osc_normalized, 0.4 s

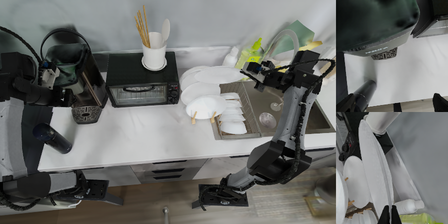R 398 -334 364, 65 65 -39, 70 -33 63, 5. L 268 348 312, 47 -2 -88, 0 -100 2, 93. Camera -95 -47 863, 51 0 -86, 3 -100 3

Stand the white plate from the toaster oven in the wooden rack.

[0.054, 0.003, -0.166, -0.007, 0.086, -0.008, 1.00, 0.000, 0.000, 0.000, 0.000, 0.000, 0.000, -1.00]
